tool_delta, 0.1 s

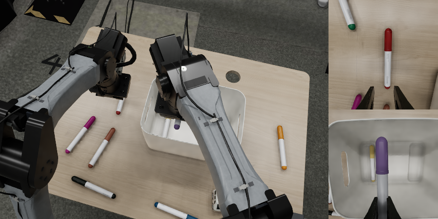R 39 621 317, 5 96 26, 98 0 -21, 13. L -143 731 435, 2 97 26, 99 3 -17, 30. Camera 807, 0 89 46, 100 0 0

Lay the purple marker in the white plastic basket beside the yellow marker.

R491495548499499500496 L495513534494498501509
